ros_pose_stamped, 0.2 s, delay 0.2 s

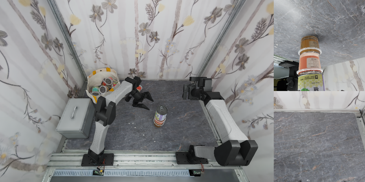R 341 -310 233, 74 -2 -67, -2 -100 1, 74. L 311 -45 182, -24 -61 -75, 88 -46 10, 73. Camera -147 72 882, 64 -3 -77, -2 -100 2
right_pose: {position: {x: 0.3412, y: -0.3102, z: 0.2332}, orientation: {x: 0.913, y: -0.006, z: 0.407, w: 0.009}}
right_gripper: {position: 0.0740}
left_pose: {position: {x: 0.3113, y: -0.0450, z: 0.1819}, orientation: {x: 0.809, y: 0.470, z: -0.275, w: 0.220}}
left_gripper: {position: 0.0732}

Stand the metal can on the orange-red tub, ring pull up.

right_pose: {position: {x: 0.3411, y: -0.3102, z: 0.2331}, orientation: {x: 0.913, y: -0.006, z: 0.407, w: 0.009}}
left_pose: {position: {x: 0.3152, y: -0.0456, z: 0.1937}, orientation: {x: 0.807, y: 0.460, z: -0.280, w: 0.242}}
left_gripper: {position: 0.0740}
